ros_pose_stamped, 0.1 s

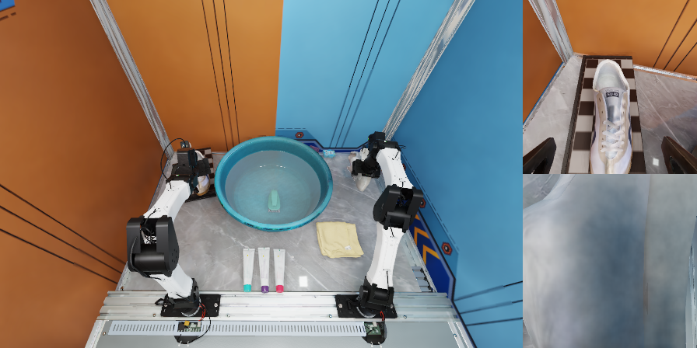R 514 -400 106, 27 -6 -96, -17 -99 1, 65. L 492 354 196, 81 21 -55, 26 -97 1, 94. Camera -124 57 882, 64 1 -77, 1 -100 0
right_pose: {position: {x: 0.5138, y: -0.3995, z: 0.1064}, orientation: {x: 0.987, y: -0.081, z: 0.141, w: 0.018}}
right_gripper: {position: 0.0652}
left_pose: {position: {x: 0.4919, y: 0.3538, z: 0.1965}, orientation: {x: -0.873, y: -0.117, z: -0.470, w: 0.057}}
left_gripper: {position: 0.0935}

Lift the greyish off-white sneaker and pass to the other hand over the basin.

right_pose: {position: {x: 0.5035, y: -0.3859, z: 0.1582}, orientation: {x: 0.986, y: -0.041, z: 0.160, w: 0.011}}
right_gripper: {position: 0.0253}
left_pose: {position: {x: 0.4912, y: 0.3246, z: 0.2220}, orientation: {x: -0.860, y: -0.083, z: -0.503, w: 0.031}}
left_gripper: {position: 0.0874}
